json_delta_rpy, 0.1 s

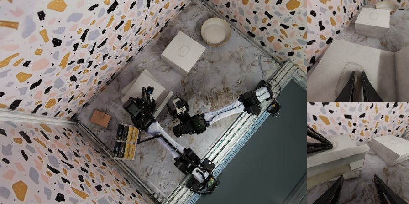R 389 77 116, 90 -32 -29, -34 -94 1, 69. L 508 137 147, 28 -72 -64, -94 -34 -3, 16. Camera 367 282 1164, 10 -13 -99, -79 -62 0

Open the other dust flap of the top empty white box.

{"right": {"position": {"x": 1.1, "y": -0.4, "z": -0.2}, "grip": 0.74}}
